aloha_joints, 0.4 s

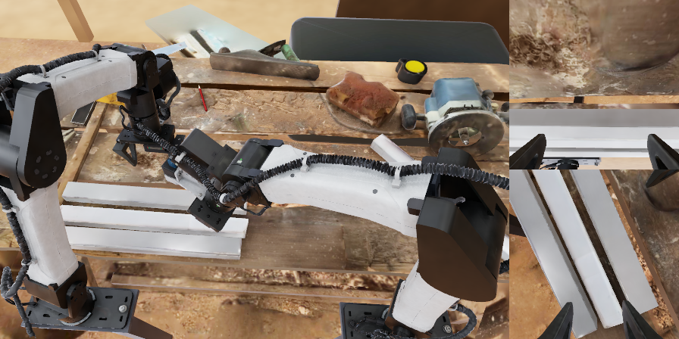R joints 64 101 76 -41 0 -1, 181 66 108, 18 38 -91, 91 -42 0, 46. L joints -17 115 90 -79 3 -14, 305 211 73, -24 1 -97, -4 -100 0, 93. Camera -96 -41 698, 53 3 -84, 6 -100 0
[-0.288, 2.002, 1.566, -1.372, 0.054, -0.241, 0.99, 1.118, 1.757, 1.324, -0.708, -0.002, -0.013, 0.49]

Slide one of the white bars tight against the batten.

[-0.290, 2.032, 1.583, -1.433, 0.082, -0.263, 1.00, 1.030, 1.556, 1.199, -0.804, 0.040, 0.045, 0.49]
